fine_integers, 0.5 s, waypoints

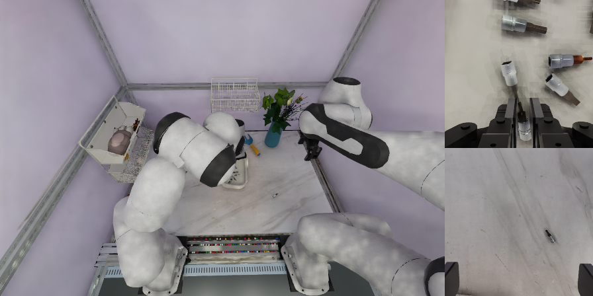R 335 -308 319, 1 0 -100, -100 1 -1, 85. L 477 -18 33, 0 1 -100, -21 98 1, 10. Camera -117 53 893, 63 -1 -77, -1 -100 0
33473,-30763,31870,-22093,22295,-124,8496,47705,-1783,3282,-3369,31204,154,969

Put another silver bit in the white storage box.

33475,-30763,31872,-22092,22295,-125,8495,47659,-2074,3561,-3371,31236,95,5
